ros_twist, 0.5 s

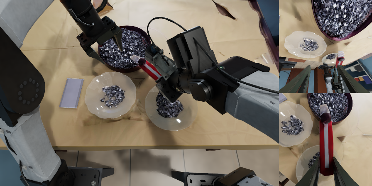R 293 -59 110, 44 27 -86, 71 -69 14, 32. L 359 108 151, -17 -34 -92, 63 -76 16, 65. Camera 59 1 549, 40 3 -92, 4 -100 -2

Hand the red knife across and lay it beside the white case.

right_twist: {linear: {x: 0.002, y: 0.062, z: 0.007}, angular: {x: -0.03, y: -0.02, z: 0.09}}
right_gripper: {position: 0.026}
left_twist: {linear: {x: 0.009, y: -0.034, z: 0.013}, angular: {x: -0.01, y: -0.02, z: 0.14}}
left_gripper: {position: 0.056}
